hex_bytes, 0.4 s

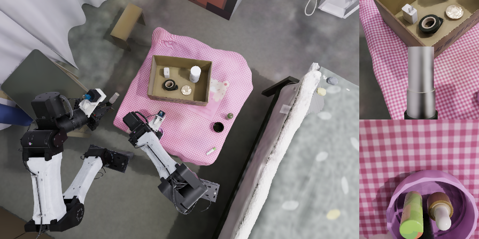R -126 876 67, 4 99 10, 86 2 -51, 20. L -268 651 152, 52 67 53, 68 5 -74, 20. Camera 930, 0 99 16, 100 0 0

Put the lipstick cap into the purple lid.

7FF7FD7FA7EE7FC7EFA62800800800800800800FFD
